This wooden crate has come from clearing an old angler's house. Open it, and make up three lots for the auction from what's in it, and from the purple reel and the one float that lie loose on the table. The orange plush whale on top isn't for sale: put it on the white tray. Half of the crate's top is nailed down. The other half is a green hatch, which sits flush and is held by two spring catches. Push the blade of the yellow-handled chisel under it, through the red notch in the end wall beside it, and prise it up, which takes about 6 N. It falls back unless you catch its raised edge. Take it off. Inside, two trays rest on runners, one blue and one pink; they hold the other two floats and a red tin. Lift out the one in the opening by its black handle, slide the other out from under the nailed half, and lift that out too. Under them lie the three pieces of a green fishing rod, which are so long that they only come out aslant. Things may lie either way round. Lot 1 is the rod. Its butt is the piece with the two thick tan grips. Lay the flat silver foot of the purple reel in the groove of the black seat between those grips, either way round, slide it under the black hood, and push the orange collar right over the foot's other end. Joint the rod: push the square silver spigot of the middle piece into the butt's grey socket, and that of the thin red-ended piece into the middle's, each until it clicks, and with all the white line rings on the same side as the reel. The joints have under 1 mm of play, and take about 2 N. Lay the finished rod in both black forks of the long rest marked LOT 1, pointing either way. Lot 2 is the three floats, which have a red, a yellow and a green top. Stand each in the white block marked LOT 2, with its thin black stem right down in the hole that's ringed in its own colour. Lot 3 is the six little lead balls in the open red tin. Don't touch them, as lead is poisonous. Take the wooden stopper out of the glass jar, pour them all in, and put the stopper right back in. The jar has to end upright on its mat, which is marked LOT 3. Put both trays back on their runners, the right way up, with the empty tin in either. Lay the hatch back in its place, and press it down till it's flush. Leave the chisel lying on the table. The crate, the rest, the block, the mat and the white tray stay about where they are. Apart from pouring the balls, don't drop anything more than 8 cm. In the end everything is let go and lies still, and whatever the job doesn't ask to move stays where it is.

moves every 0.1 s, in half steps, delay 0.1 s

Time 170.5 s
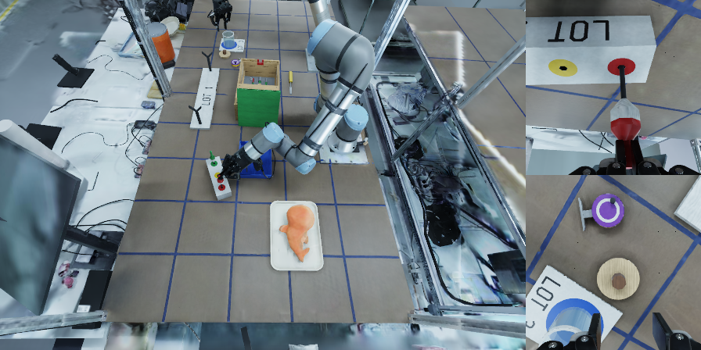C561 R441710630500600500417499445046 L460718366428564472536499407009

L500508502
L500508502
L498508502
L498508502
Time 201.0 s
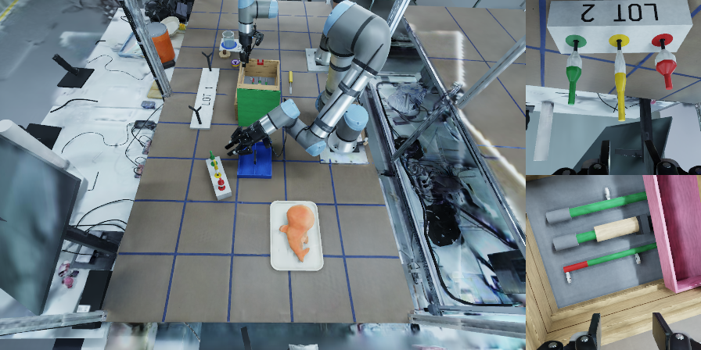C561 R484716550498599486477486404046 L469700388419549469536500407033

R621512401492462504500
R580508438496476502500
R545504467498486502500
R524502483498494500500
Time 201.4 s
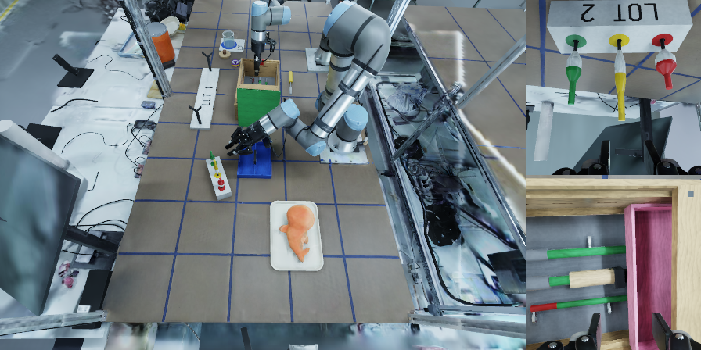C561 R500717537499599483494483402046 L469700388419549469536500407033

R512500492
R506498496
hold
hold
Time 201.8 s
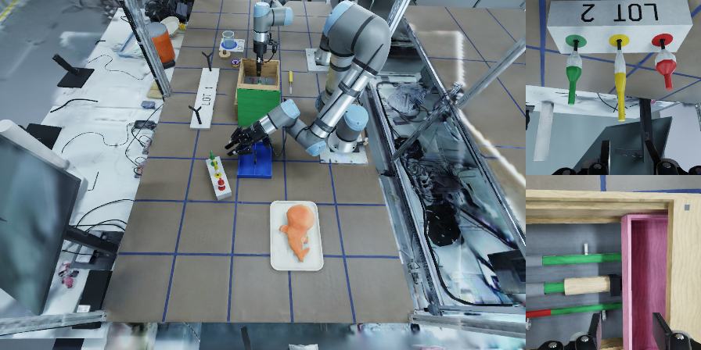C561 R502718535499598482496482402046 L469700388419549469536500407033

hold
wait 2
R498508498502500500471
R498516494502500500471
R498522490502500500471
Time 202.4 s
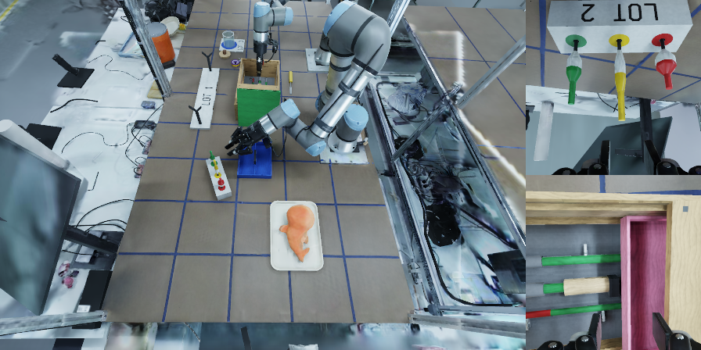C561 R502717535499598482496482402046 L469700388419549469536500407033

R498528488
R498530486500500500482
R498532486
R500534486
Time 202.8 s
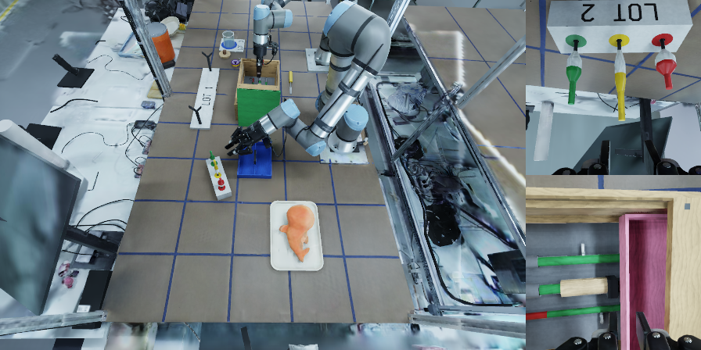C561 R502720534499598482496482402016 L469700388419549469536500407033

R500526488
R500526488
R500528490
R500530490
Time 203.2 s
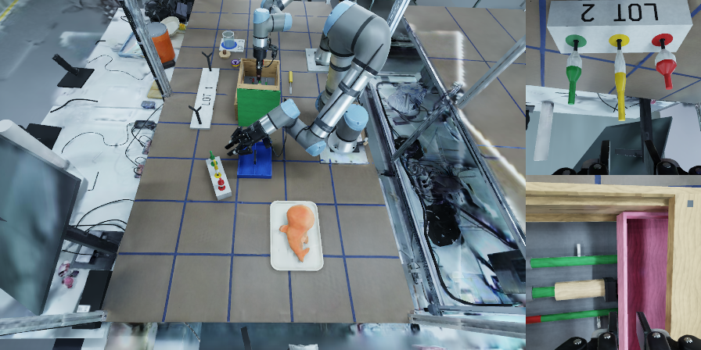C561 R502723532499598482496482402017 L469700388419549469536500407033

R500532490
R500532490
R500532492
R500534492
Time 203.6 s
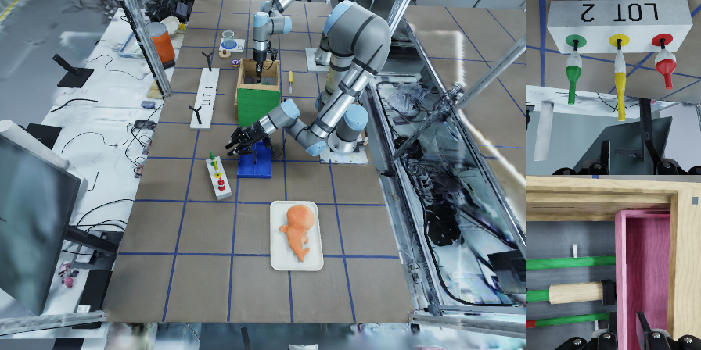C561 R502726531499598482496482402017 L469700388419549469536500407033

R500534494
R500536494
R500536496
R500530496
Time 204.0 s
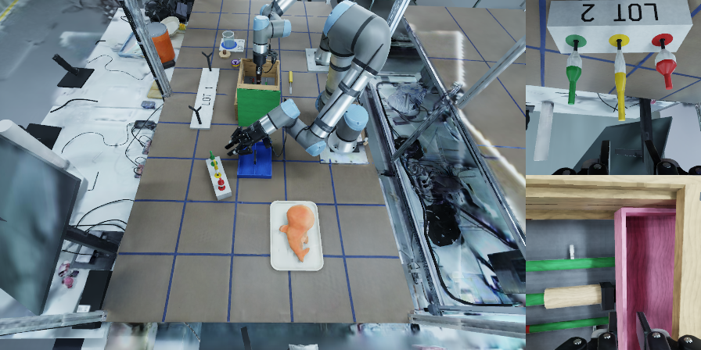C561 R502730530499598482496482402017 L469700388419549469536500407033

R502528498
R502524498
R502520502
R500516506
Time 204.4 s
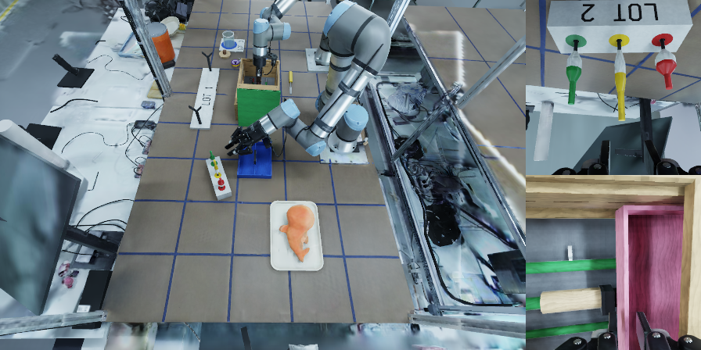C561 R502733530499598482496482402017 L469700388419549469536500407033

R500512514502500500500
R501508522504500500500
R501506530
R501504532506500500500
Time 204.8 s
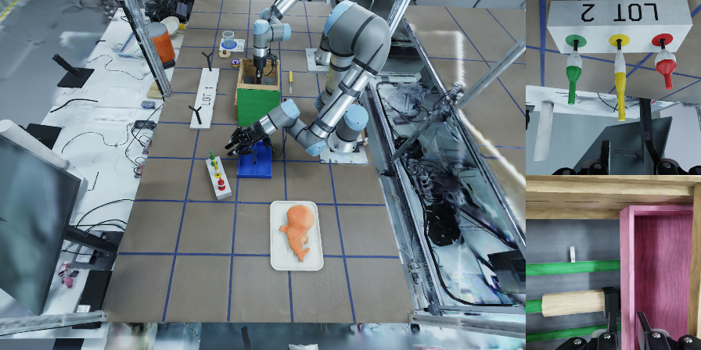C561 R502735531499599483496483402017 L469700388419549469536500407033

R501502534506500500500
R501502536506500500500
R501502536506500500500
R501502536506500500500
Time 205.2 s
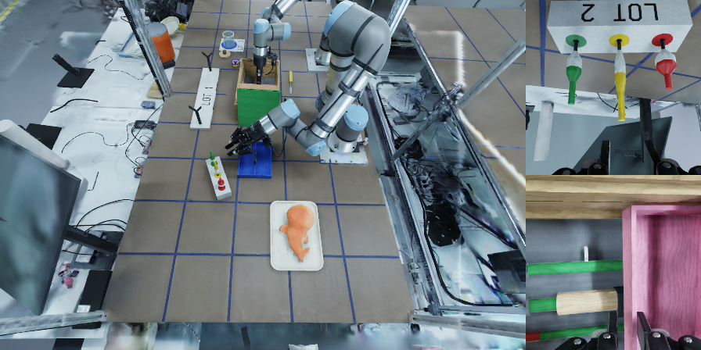C561 R502735535499599485496485401017 L469700388419549469536500407033

R501502536506500500500
R501502536506502500500
R501502536506502500500
R501502536506502500500
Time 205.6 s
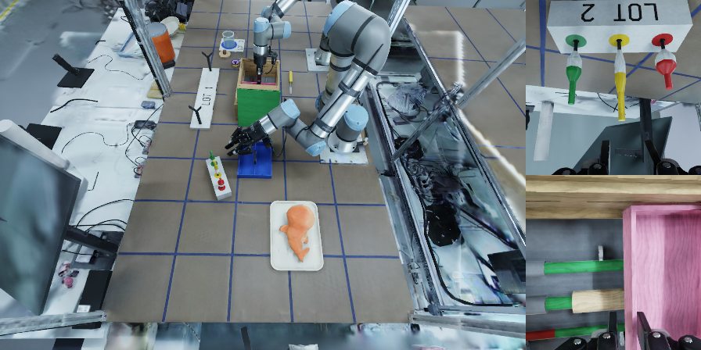C561 R502735539499599487496487401017 L469700388419549469536500407033

R501502536506500500500
R501502536506500500500
R501502538508500500500
R501502534506500500500
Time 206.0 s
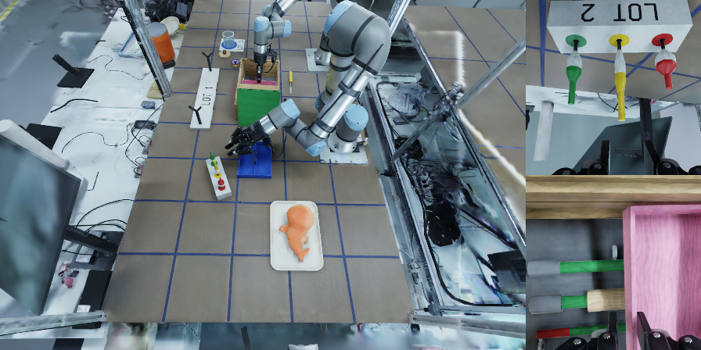C561 R502735543499599489496489401017 L469700388419549469536500407033

R501502534508500500500
R501502534508500500500
R501502536508500500500
R501502536508500500500
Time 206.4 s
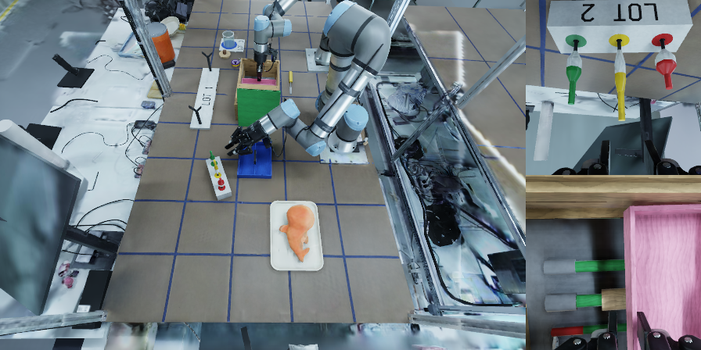C561 R503735546500600492496492400017 L469700388419549469536500407033

R501502536508500500500
R501500536508500500500
R501500536510500500500
R501500538510500500500
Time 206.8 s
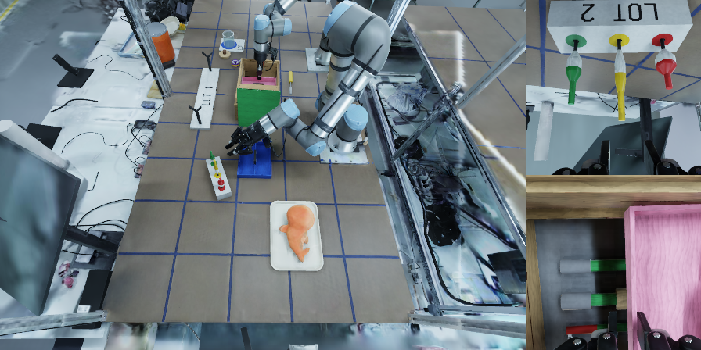C561 R503735550500600496496496400017 L469700388419549469536500407033

R501500538510500500500
R501502538510502500500
R501502536508502500500
R501502528506502500500
